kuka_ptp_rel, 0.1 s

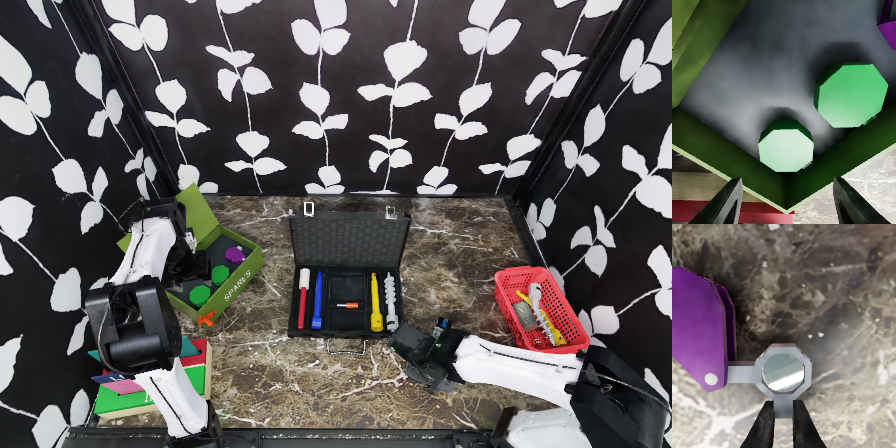R joints 53 79 36 -44 15 75, 157 -172 25, 23 -12 -96, -40 -92 2, 11. L joints 14 105 89 -73 0 1, 333 390 120, 0 0 -100, 23 -97 0, 65. Camera -114 51 893, 64 -1 -77, 0 -100 1

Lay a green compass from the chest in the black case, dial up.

R: PTP_REL {A1 0.69, A2 0.77, A3 0.63, A4 1.14, A5 -0.18, A6 -3.08}
R: GRIP(0.0)
L: GRIP(65.4)
